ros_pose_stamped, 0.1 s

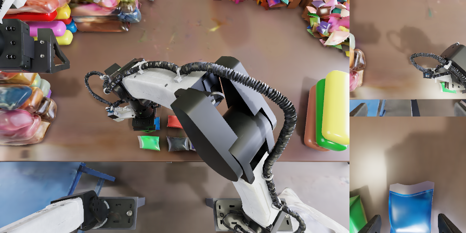R 278 95 22, -1 -2 -100, 100 1 -1, 62. L 275 260 315, 44 0 -90, 0 -100 0, 93. Camera 55 -1 549, 42 1 -91, 1 -100 0
right_pose: {position: {x: 0.2777, y: 0.0953, z: 0.0216}, orientation: {x: 0.703, y: 0.711, z: -0.010, w: 0.000}}
right_gripper: {position: 0.0617}
left_pose: {position: {x: 0.2750, y: 0.2603, z: 0.3152}, orientation: {x: 0.974, y: 0.000, z: 0.228, w: 0.000}}
left_gripper: {position: 0.0935}

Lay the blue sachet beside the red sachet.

right_pose: {position: {x: 0.2779, y: 0.0959, z: 0.0421}, orientation: {x: 0.703, y: 0.711, z: -0.009, w: -0.001}}
right_gripper: {position: 0.0621}
left_pose: {position: {x: 0.2750, y: 0.2602, z: 0.3152}, orientation: {x: 0.974, y: 0.000, z: 0.227, w: 0.001}}
left_gripper: {position: 0.0936}
